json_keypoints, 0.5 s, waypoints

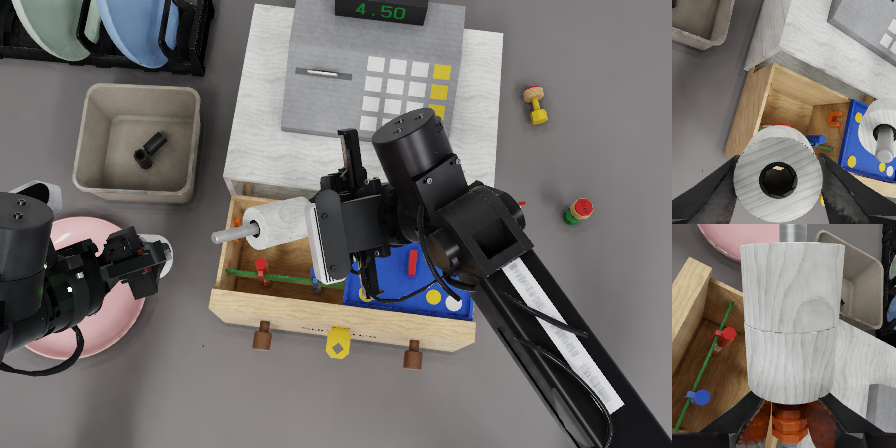R 363 32 231, 15 67 -72, 90 21 39, 20. L 289 191 288, 47 -34 -81, 21 -85 48, 44. Camera 160 5 907, 28 0 -96, 6 -100 2
{"right": {"points": [344.4, -48.9, 317.6, 344.9, 27.6, 223.1, 380.7, 36.1, 238.6]}, "left": {"points": [232.4, 231.5, 385.7, 295.9, 163.9, 303.1, 282.2, 218.4, 272.7]}}

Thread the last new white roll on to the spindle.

{"right": {"points": [344.4, -49.1, 317.7, 353.5, 29.2, 226.6, 371.5, 33.4, 234.2]}, "left": {"points": [235.3, 199.7, 414.4, 297.2, 144.5, 327.1, 293.0, 160.7, 316.2]}}
